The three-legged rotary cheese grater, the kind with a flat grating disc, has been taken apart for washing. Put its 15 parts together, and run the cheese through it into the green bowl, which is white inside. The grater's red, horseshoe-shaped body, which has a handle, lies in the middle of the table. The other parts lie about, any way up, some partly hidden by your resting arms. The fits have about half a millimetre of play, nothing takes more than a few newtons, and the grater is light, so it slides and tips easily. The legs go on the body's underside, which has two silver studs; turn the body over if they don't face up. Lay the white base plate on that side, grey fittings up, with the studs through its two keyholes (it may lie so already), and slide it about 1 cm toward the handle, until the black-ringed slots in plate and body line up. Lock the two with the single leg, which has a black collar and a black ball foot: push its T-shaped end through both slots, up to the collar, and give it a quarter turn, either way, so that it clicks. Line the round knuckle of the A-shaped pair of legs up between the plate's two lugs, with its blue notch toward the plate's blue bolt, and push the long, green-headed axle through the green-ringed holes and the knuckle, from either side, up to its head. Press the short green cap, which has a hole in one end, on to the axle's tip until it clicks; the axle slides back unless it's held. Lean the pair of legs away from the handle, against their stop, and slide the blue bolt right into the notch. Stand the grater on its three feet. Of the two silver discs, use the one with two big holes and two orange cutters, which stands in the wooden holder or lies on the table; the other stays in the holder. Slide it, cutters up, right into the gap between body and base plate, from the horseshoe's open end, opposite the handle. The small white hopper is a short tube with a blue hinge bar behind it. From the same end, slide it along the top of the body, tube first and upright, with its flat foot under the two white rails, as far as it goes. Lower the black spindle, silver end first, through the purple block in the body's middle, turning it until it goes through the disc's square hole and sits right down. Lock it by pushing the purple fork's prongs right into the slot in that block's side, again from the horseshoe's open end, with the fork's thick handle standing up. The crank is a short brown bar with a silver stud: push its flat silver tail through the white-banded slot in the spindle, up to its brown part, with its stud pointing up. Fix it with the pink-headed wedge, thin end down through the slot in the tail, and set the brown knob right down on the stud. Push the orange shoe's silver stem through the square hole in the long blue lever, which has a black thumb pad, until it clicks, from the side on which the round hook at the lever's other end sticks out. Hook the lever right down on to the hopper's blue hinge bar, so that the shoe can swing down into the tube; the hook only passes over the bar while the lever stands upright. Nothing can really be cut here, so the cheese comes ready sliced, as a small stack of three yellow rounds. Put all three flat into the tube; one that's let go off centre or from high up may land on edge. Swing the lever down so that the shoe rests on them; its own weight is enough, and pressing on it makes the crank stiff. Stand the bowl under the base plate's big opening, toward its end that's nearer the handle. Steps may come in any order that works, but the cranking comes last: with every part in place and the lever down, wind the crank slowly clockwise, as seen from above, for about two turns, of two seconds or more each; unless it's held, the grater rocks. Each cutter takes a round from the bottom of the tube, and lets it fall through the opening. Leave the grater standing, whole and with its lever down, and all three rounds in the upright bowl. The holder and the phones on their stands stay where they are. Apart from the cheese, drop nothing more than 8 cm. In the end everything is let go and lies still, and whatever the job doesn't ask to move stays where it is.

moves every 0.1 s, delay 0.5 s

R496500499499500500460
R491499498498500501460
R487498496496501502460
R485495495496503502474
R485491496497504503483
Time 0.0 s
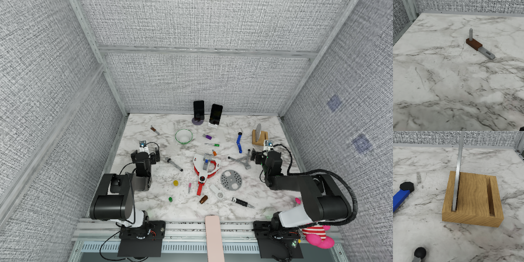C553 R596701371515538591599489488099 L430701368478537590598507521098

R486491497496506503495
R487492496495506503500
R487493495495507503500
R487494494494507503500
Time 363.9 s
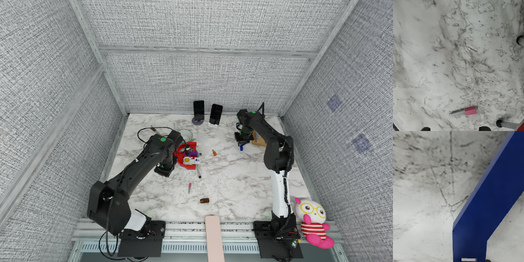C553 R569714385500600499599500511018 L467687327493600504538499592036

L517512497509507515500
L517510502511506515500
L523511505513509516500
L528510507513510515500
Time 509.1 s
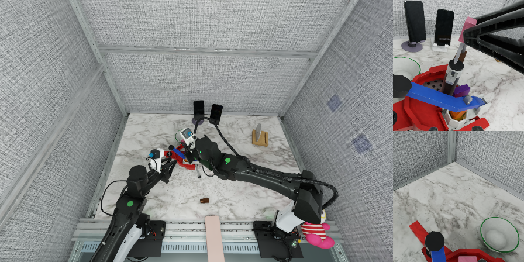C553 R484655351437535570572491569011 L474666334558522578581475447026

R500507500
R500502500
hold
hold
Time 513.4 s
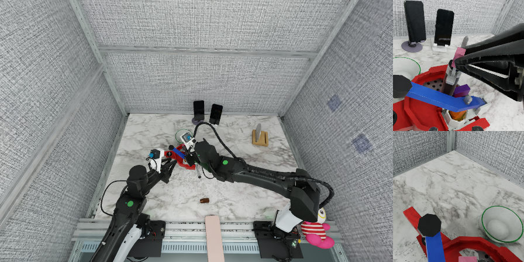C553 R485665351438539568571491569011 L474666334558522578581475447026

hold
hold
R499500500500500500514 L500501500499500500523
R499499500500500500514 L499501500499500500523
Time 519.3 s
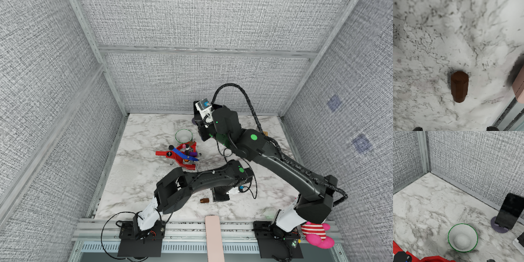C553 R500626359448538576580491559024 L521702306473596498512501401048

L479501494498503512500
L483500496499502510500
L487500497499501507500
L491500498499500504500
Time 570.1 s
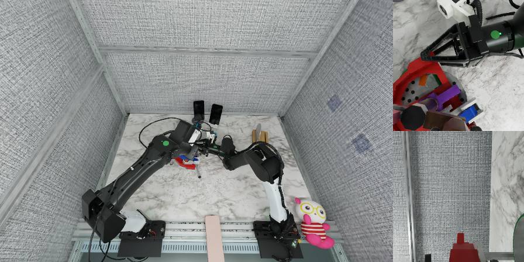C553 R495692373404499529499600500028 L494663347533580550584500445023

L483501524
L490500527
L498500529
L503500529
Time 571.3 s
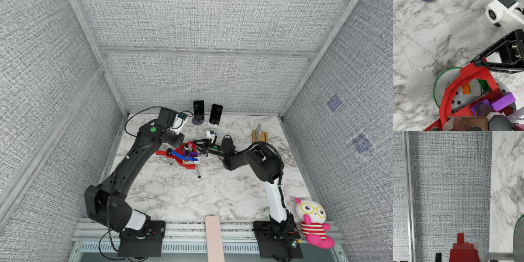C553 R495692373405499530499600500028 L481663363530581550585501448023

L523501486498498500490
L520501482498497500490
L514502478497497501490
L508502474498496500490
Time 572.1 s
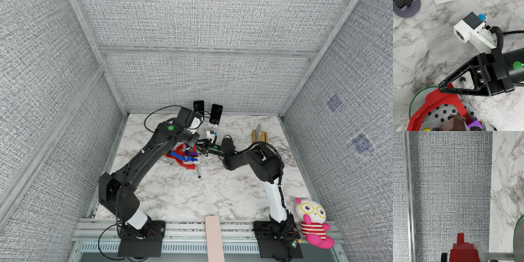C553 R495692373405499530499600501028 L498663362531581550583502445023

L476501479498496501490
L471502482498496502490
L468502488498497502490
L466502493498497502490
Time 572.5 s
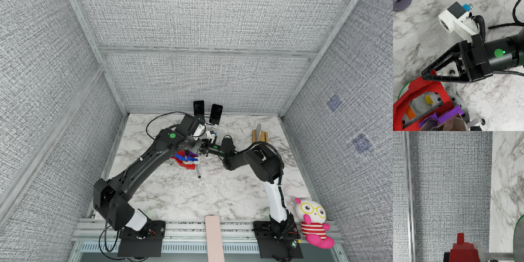C553 R495692373405499530499600501028 L499663353533580550583501444023

L466502500498498502490
L467502506499499503490
L471502514500500503490
L477501520
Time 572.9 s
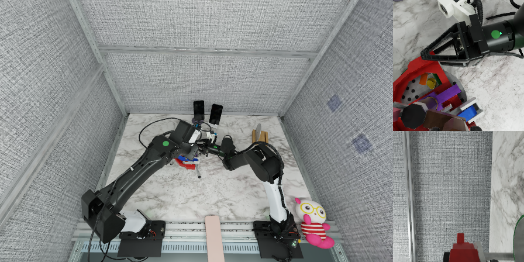C553 R495692373405499530499600501028 L494663347533580550584500445023

L486501524
L492500526
L500500527499503501490
L504500527
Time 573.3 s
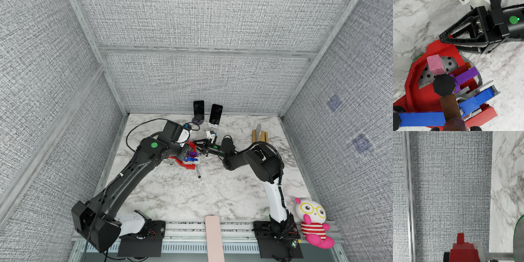C553 R495692373405499530499600501028 L483663347531581550585499448023

L511500525
L516500523
L522500519
L524500516
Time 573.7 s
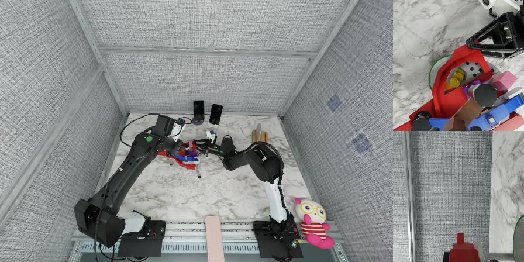C553 R495692373405499530499600501028 L478663355530581551586501449023

L527500510
L528500505
L525501498
L521501495498497501490
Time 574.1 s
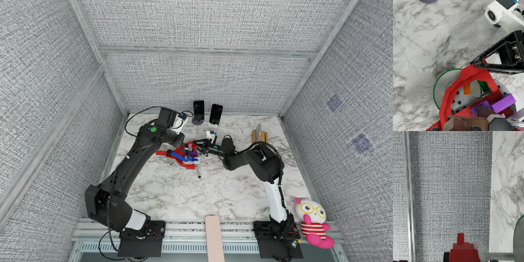C553 R495692373405499530499600501028 L482663363531581550585500447023

L516501494498497501490
L508501497498496501490
L504501497498496501490
L503501496498496501490
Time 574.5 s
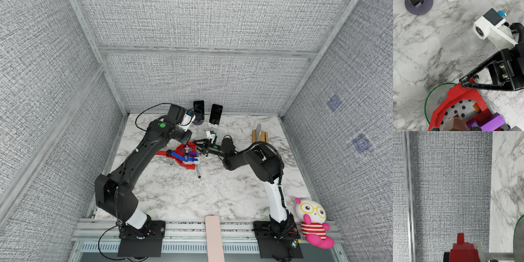C553 R495692373405499530499600501028 L491663366532580550583501444023

L504501494498497501490
L505501492498497501490
L505501492498497501490
L504501491498497501490
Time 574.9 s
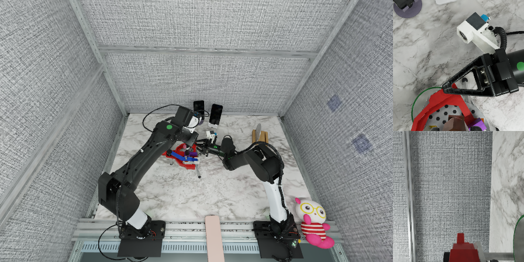C553 R495692373405499530499600501028 L495663364533580550583501444023

L503501492498498500490
L502501494
L501501496
L501501496
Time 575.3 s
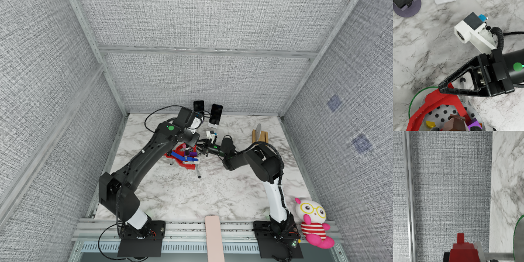C553 R495692373405499530499600501028 L497663363531581550584501445023

L500501496
L500500496
L500501496
L500501497
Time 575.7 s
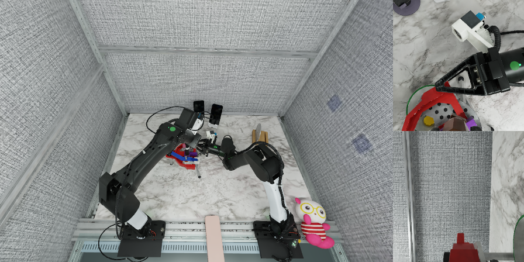C553 R495692373405499530499600501028 L498663362531581550584501446023

L500501498
hold
hold
hold
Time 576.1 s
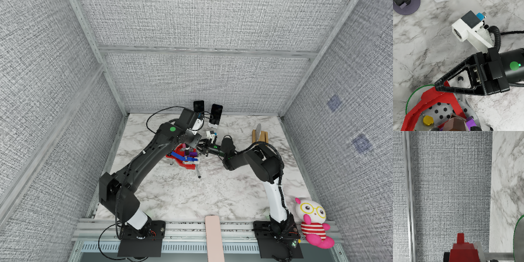C553 R495692373405499530499600501028 L498663362531581550584501446023

hold
R500500500500500500524 L500500500500500500524
R500500500500499500524 L501500500500500500524
R499500500500499500521 L501500500500500500520
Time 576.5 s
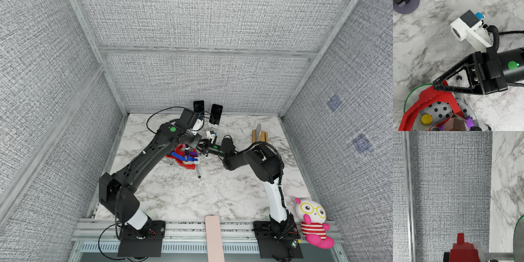C553 R495692373405499530499600501028 L498663361531581550585500447023

R499498500 L501498503
R504497500 L500492503
R510497499 L499487501
R516497496 L497479499
R522494496 L496470498503500498500
R529489495503501502500 L496461497504500498500
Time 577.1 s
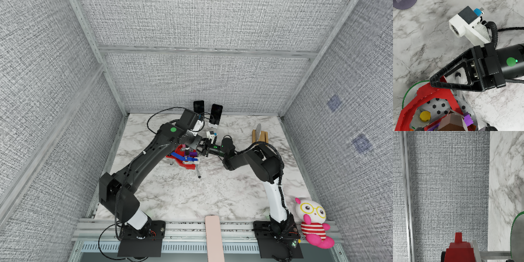C553 R495693373404500529500600500050 L498664360530582548585500447046

R532490493503501502500 L495459496504500498500
R534490491504501502500 L492459495503500498500
R534489490504500503500 L490461494
R523488494505499503500 L479474504500500498500
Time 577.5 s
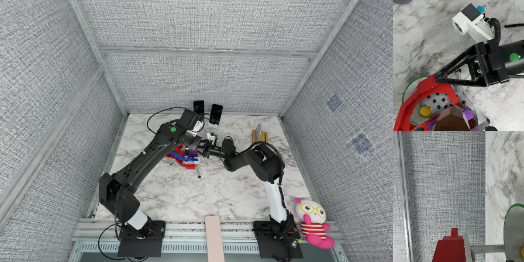C553 R498695371404502528502600498051 L497662359529583547585500447046

R512487497505499503500 L470486514498501498500
R503487499505499503500 L469495519
R501489499504499502500 L472502521499503499500
R501491500503500502500 L478509523499506498500
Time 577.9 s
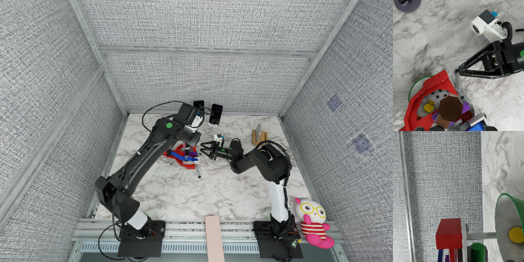C553 R509696369405503530502600496051 L496652357531582548585500447046

R501492500503500502500 L477514526498507498500
R502493501502500502500 L474521528498506498500
R501495501 L475525528498506498500
R501498501 L477525527499507498500
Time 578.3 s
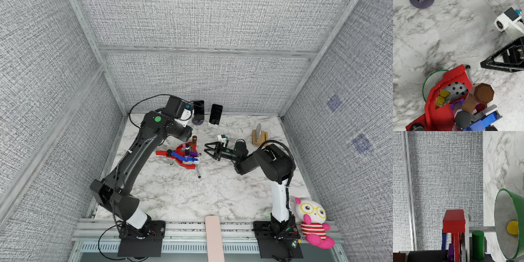C553 R511694368404502529501600498051 L485650361530583547587497451046

R501499501 L487515523501507498500
R501500502 L487516523502506497500
L484519524502506497500
L479524527501506497500
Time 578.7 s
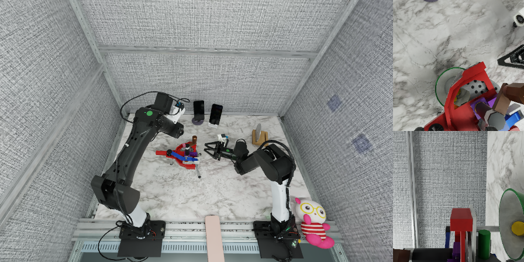C553 R511693368404499529500600501051 L475656366532586541586492450046

L483519524502504498500
L485521523502505498500
L484522523502506497500
L482525525502505497500
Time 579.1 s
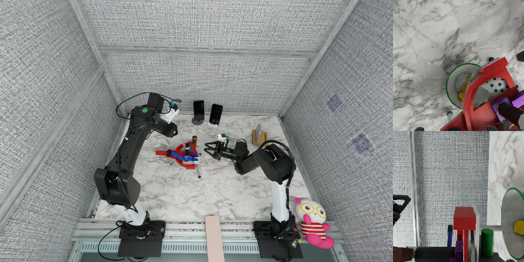C553 R511692368404499528499600500051 L469662371534586537585489448046

L483523522501504498500
L487521519502504498500
L491516517503505498500
L492515516503505498500
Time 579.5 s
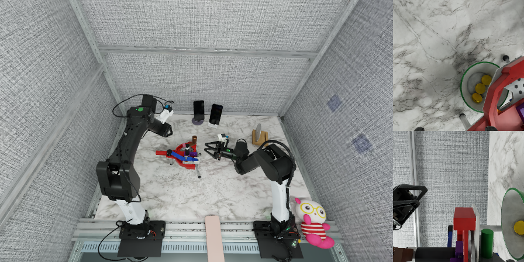C553 R512692368404499528499600500051 L463669376536587535584486448046

L490515515502503498500
L492514513502503498500
L494511511503503498500
L495510510503503499500
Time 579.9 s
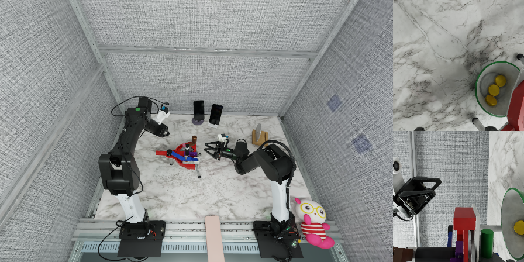C553 R512692368404499528499600500051 L458677380537587532583484447046

L495510510502503499500
L494511511502503499500
L493511511501502498500
L495507510502502498500
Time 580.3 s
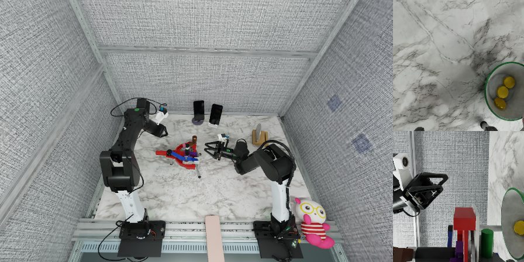C553 R512692368404499528499600500051 L455681382538587532583483447046

L497504508503502498500
L499501508503503499500
L499501507503503499500
L499501506503502499500
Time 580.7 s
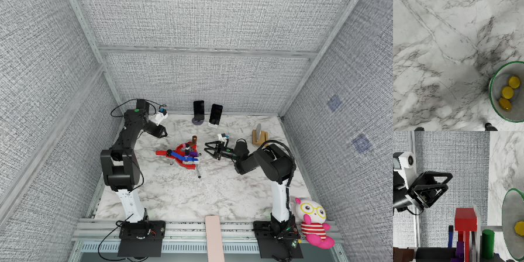C553 R511692368404499528499600501051 L454683383538587531583483447046

L499501506503502499500
L498501506
L498502504
L499502502
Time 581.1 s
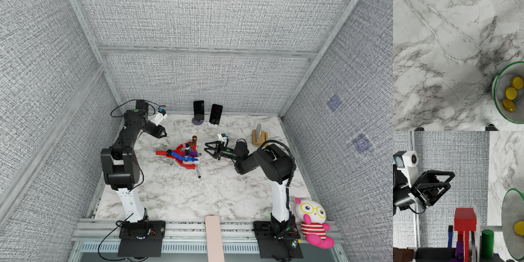C553 R511692368404499528499600500051 L453684383539587531583483446046

hold
L501498501
hold
hold
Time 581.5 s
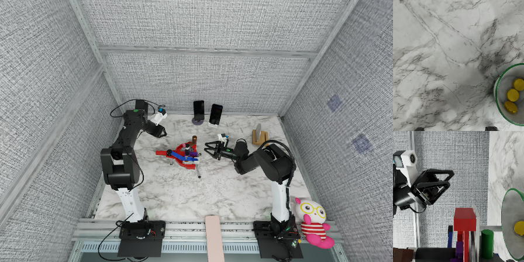C553 R511692368404499528499600500051 L453685385540586532582483445046

hold
hold
hold
hold
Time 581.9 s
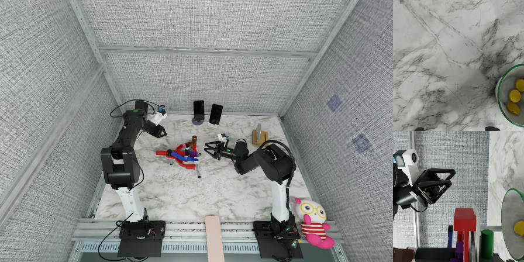C553 R511692368404499528499600500051 L453685385540586532581483444046

hold
hold
hold
hold
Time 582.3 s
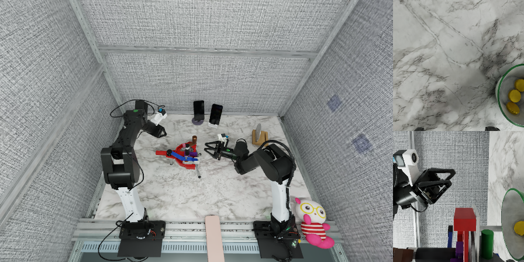C553 R511692368404499528499600500051 L453685385540586532581483444046

hold
hold
hold
hold
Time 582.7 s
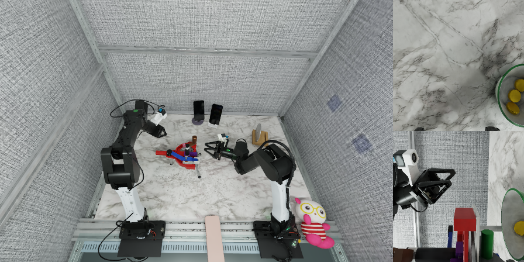C553 R511692368404499528499600500051 L453685385540586532581483444046

done
